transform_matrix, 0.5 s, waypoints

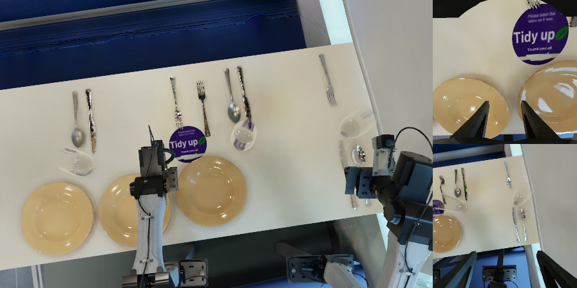R 274 -278 306, 46 -2 -89, -2 -100 0, 92. L 292 251 87, 18 2 -98, 5 -100 -1, 54. Camera 188 97 1196, 18 -1 -98, -3 -100 0
right matrix: 0.888 -0.024 0.459 0.274 -0.020 -1.000 -0.016 -0.278 0.460 0.005 -0.888 0.306; gripper: 0.092
left matrix: 0.982 0.052 0.182 0.292 0.049 -0.999 0.022 0.251 0.183 -0.012 -0.983 0.087; gripper: 0.054

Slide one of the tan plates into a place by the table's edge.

right matrix: 0.888 -0.025 0.460 0.274 -0.020 -1.000 -0.015 -0.278 0.460 0.005 -0.888 0.306
left matrix: 0.992 -0.072 0.105 0.144 -0.072 -0.997 -0.007 0.322 0.105 0.000 -0.994 0.094; gripper: 0.082
